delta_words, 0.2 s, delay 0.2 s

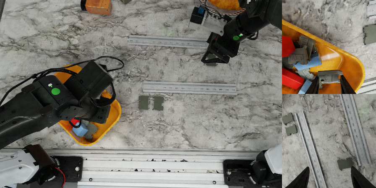R 161 603 322, -45 89 0, 35 18 92, 68. L -151 639 159, 12 98 15, 96 -8 -26, 35. Camera 712, -5 95 30, 100 5 0

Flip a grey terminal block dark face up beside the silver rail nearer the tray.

R left 33 up 35 near 9 tipnear 6 cw 13 tipleft 18 open 1 L right 23 up 39 away 23 tipaway 14 cw 16 tipright 9 close 13
